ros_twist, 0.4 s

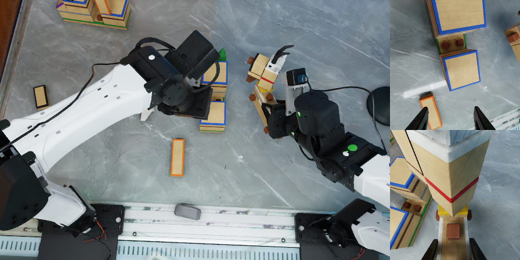R 271 -135 109, 70 33 -64, 30 -94 -16, 32. L 245 45 135, 16 -28 -95, -21 -95 24, 52. Camera -30 42 792, 32 0 -95, 4 -100 1

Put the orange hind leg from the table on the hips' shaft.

right_twist: {linear: {x: -0.023, y: 0.003, z: 0.023}, angular: {x: 0.05, y: -0.09, z: 0.24}}
right_gripper: {position: 0.000}
left_twist: {linear: {x: -0.062, y: 0.040, z: -0.066}, angular: {x: 0.25, y: 0.20, z: 0.21}}
left_gripper: {position: 0.052}
